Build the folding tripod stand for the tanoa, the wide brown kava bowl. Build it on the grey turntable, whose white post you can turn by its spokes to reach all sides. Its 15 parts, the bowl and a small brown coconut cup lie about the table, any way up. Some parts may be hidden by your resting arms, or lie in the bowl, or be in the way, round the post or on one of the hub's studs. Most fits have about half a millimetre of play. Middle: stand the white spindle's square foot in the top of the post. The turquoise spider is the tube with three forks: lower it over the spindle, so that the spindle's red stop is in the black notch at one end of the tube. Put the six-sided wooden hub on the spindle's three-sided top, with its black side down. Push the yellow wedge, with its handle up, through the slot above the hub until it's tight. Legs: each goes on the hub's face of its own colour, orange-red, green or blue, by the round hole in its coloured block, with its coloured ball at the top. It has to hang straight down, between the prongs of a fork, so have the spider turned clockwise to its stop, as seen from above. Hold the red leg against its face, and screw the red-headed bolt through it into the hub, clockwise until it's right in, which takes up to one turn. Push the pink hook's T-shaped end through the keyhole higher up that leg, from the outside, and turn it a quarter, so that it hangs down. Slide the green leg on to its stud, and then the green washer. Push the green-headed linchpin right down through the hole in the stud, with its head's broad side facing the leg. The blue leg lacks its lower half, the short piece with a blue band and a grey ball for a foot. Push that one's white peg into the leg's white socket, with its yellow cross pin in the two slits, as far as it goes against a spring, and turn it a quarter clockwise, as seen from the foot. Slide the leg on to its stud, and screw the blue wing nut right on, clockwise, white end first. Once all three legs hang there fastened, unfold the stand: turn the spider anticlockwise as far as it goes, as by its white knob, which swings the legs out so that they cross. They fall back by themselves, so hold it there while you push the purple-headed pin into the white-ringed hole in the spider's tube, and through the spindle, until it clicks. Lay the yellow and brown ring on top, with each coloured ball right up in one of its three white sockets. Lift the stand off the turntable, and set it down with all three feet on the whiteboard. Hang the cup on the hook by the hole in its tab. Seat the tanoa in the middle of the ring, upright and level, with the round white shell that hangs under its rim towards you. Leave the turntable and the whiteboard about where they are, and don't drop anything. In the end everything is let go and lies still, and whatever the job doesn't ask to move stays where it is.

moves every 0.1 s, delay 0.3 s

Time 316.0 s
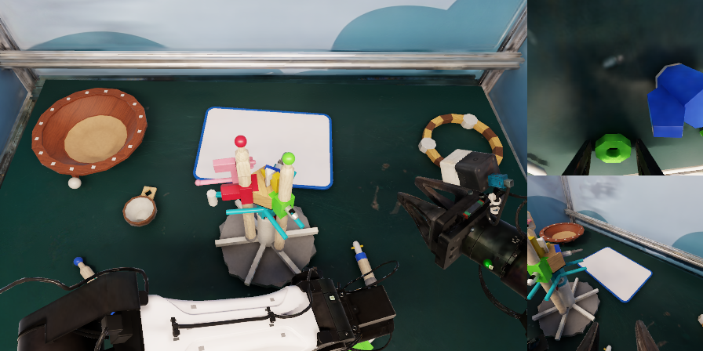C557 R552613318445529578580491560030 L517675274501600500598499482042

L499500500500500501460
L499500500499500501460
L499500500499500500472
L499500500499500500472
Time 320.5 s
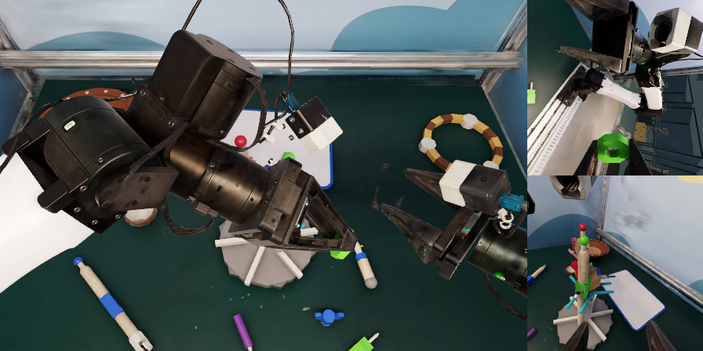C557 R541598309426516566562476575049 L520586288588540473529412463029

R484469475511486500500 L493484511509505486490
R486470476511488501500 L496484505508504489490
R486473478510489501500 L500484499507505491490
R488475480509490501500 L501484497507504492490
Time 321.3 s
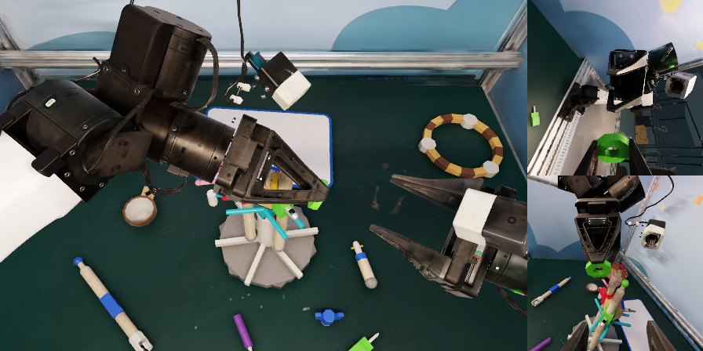C557 R532584297413505548543462582049 L516583297592527473513411457029

R496482493506497501500 L500490497504502496490
R495485496505497501500 L499493498503501497490
R493489498503498501500 L499495498
R490490498503497501500 L499496499
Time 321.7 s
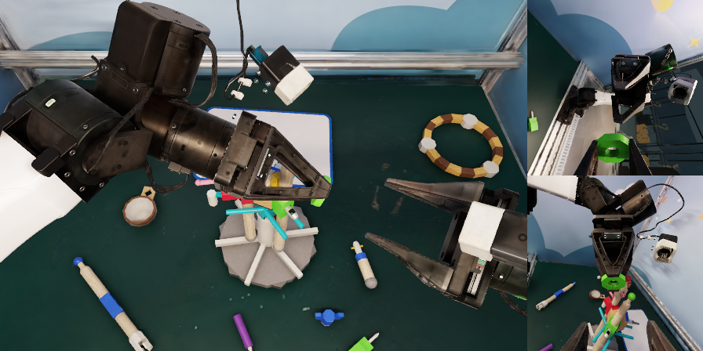C557 R529581293410502543538458583049 L516581297593524471509412454029

R490489499503498501500 L498497498
R494489501503500501500 L498498498
R497489502503501501500 L498498498
R499488502503501501500 L498499498
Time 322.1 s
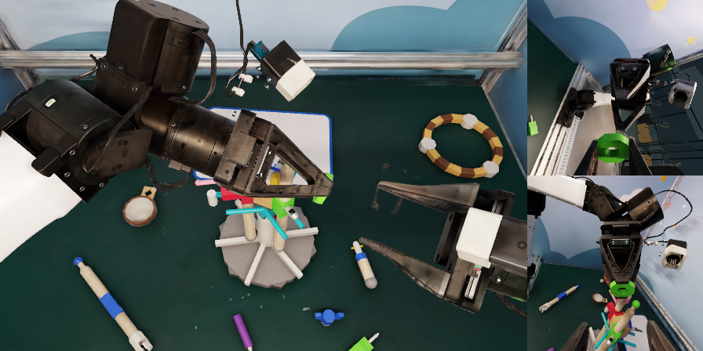C557 R527580292408501539535457583049 L516580297593523471506413452029

R500488501503501501500
R500489501503500501500
R500490500 L500503501
R499492500 L500503501
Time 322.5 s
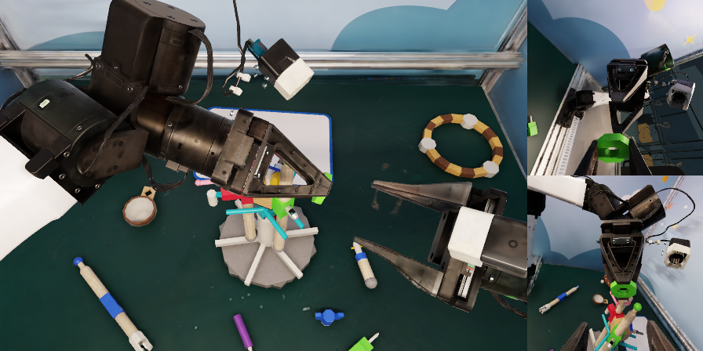C557 R526580292408501539534457583049 L516579296593522471506413451029

R500495500 L500502501
R500498500 L500502501
L500502501
L500502501
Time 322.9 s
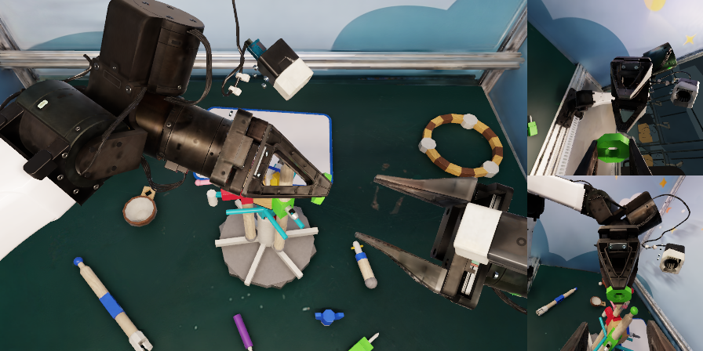C557 R526577292408500539535455582049 L516579296593522471506413451029

hold
hold
hold
R493498506500502501500
R487497512501504502500
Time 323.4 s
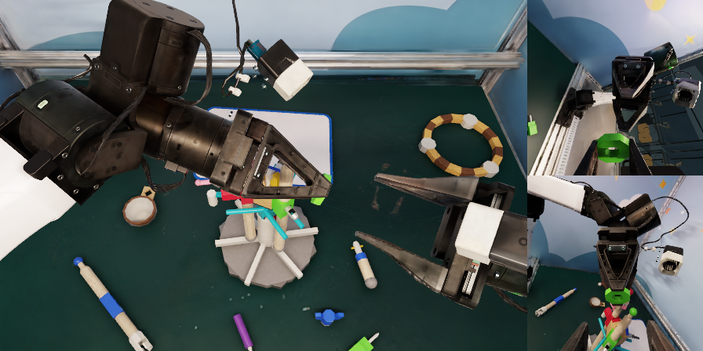C557 R526577292408499539535455582049 L516579296593522471506413451029

R488497512501504502500
R489499513500504502500
R490499510500503502500
R489499506
R489500506
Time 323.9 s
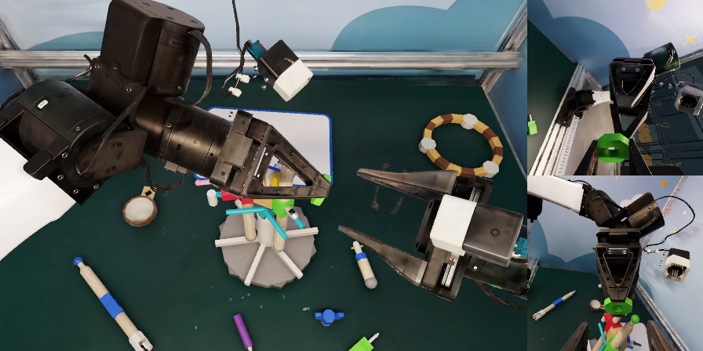C557 R521577294408499539535455582049 L516579296593523471506413452029

R492500505499501501500
R493499504
R494499503
R493497502
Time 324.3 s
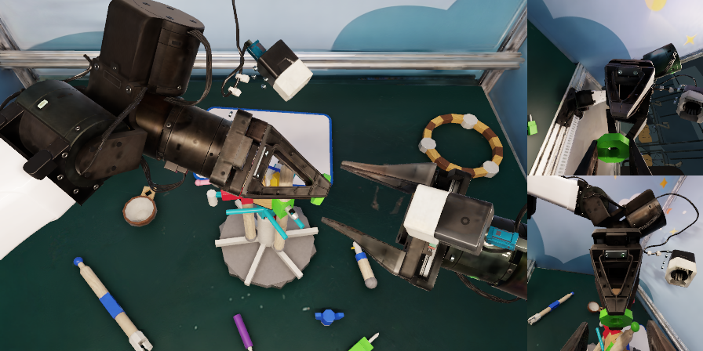C557 R518577296408499539535455582049 L516579296593523471506413452029

R493497502500500501500
R495496502
R498496502
R500496500
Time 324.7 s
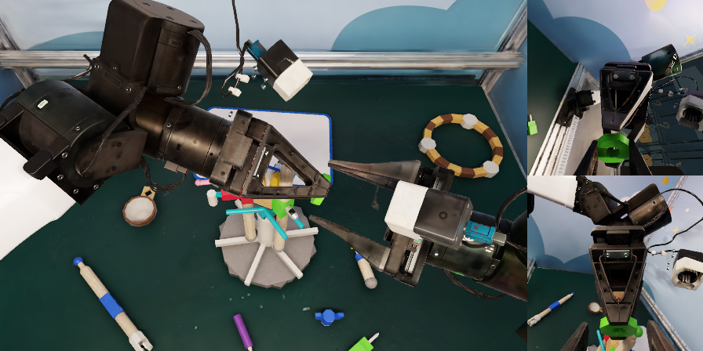C557 R515578297408500539535456583049 L516579296593523471506413452029

R501496499
R501497499
R501497499
R501497499
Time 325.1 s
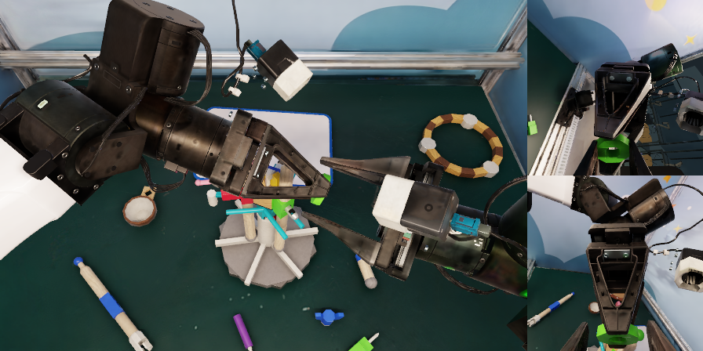C557 R514579298408501539534456583049 L516579296593523471506413452029

R500498499
R500498499
R500498499
hold
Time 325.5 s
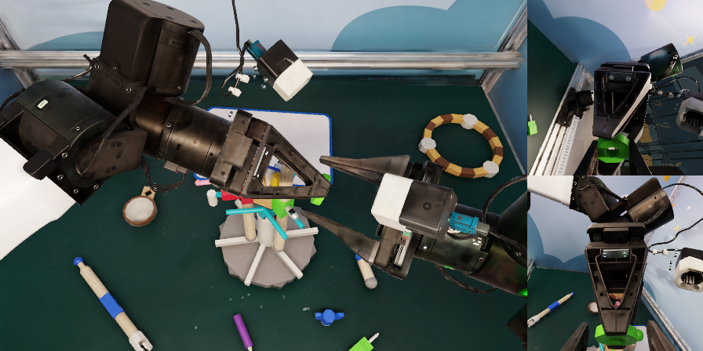C557 R514579298408501539535456583049 L516579296593523471506413452029

hold
hold
hold
hold
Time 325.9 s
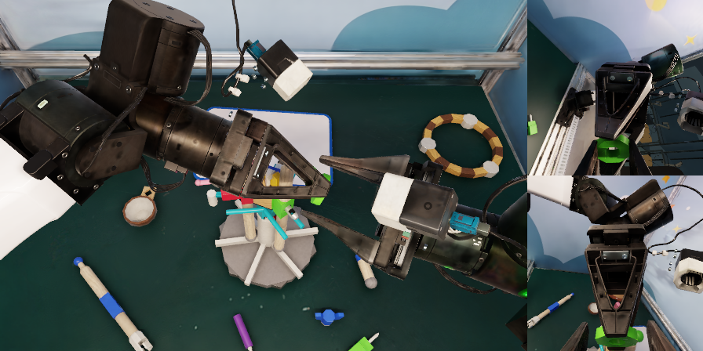C557 R514578298408500539535457583049 L516579296593523471506413452029

hold
R500501500500500500460
R500501500500500500460
R500501500500500500468
R501500500500500500471
R501500500500500500471
R501500500500500500471
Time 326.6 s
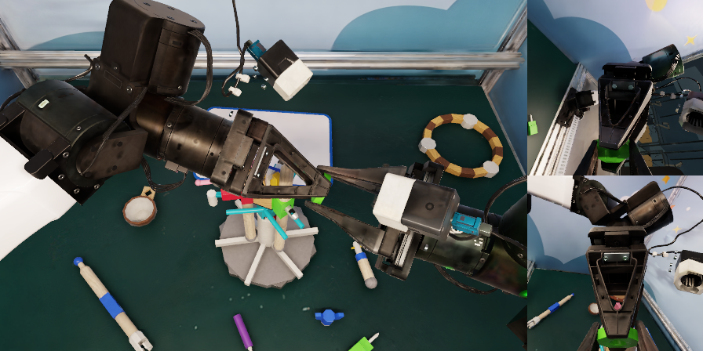C557 R513578298408500539535457583029 L516579297593523471506413452029

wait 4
L500500499499501500515
L500501498499501501515
L495500498499501501513
L490499499
R498502501 L484495501
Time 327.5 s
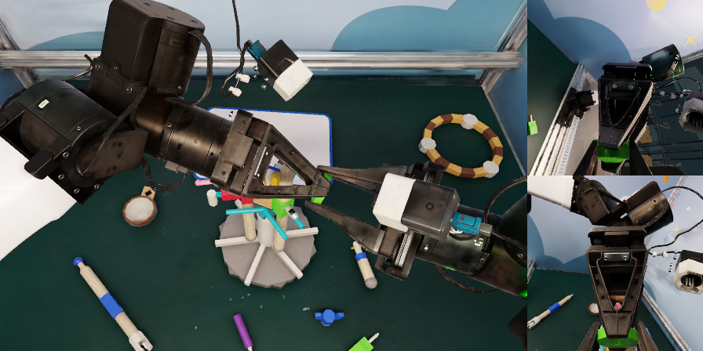C557 R514578298408500539535457583029 L516579297593523471507413452036

R499502501 L482493502
L483491502
L489490497502503498500
L492489495502504497500
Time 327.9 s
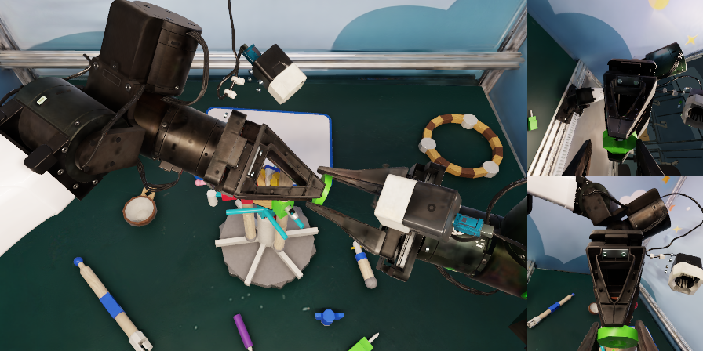C557 R514578298408500539535457583029 L513581297593524471508412454042

L492490497502503497500
R499502501 L492489499502502497500
R499502501 L491487499503502497500
R499502501 L492486498503502497500
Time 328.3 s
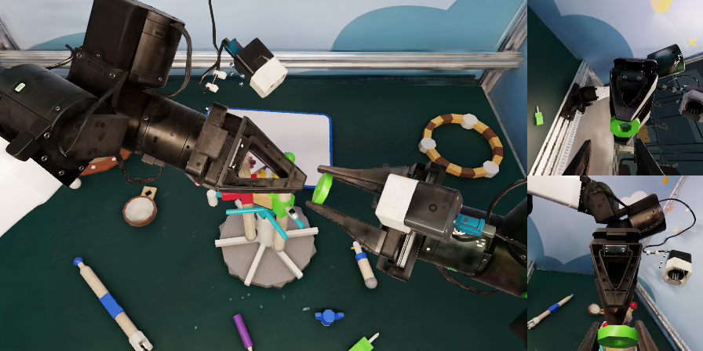C557 R514578298408500539535456583029 L510580299593525472510412454042

L494487497503503497500
L496490495502503497500
L498491495502503497500
L499491495502503497500
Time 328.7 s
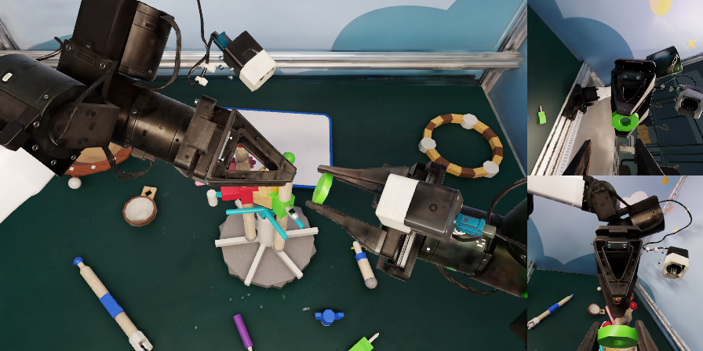C557 R514578298408500539535456583029 L507579300593525473510412454042

L499491495502503497500
L499491495502503497500
L499492496502502498500
L499494497
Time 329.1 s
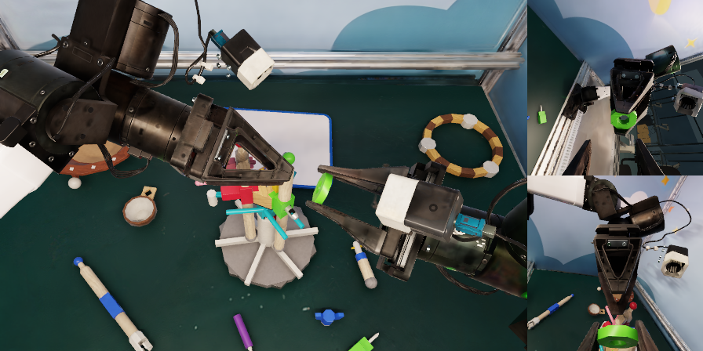C557 R514578298408500539535456583029 L507579300593524473509412454042

L499497499
hold
hold
hold
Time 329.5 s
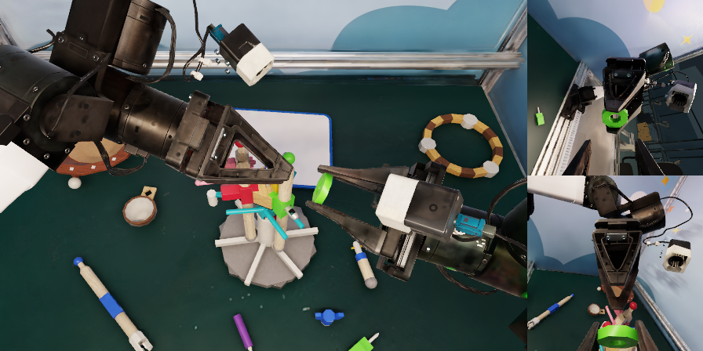C557 R514578298408499539535456583029 L507577299593523471507413452042

hold
hold
R502507506495505501490 L493503505503495499500
R503514512491510502490 L486506509506491499500
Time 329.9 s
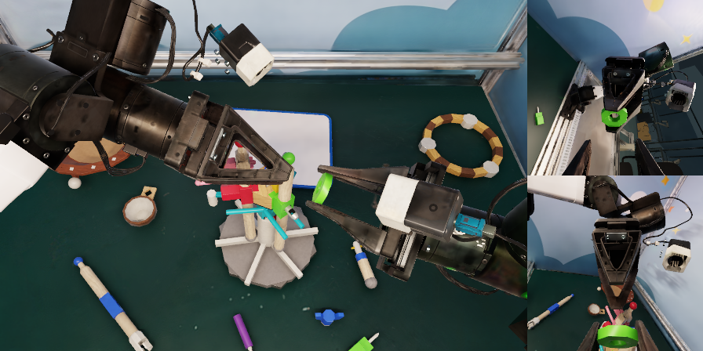C557 R514578298408499539535456583029 L506577299593523471507413452042

R503526516487514503490 L474513510509486499500
R503534516484516503490 L466514508512483499500
R504527513487514503490 L470510505512485499500
R507524512488515504490 L471513505511484499500
R508523511489515505490 L472519506510484500500
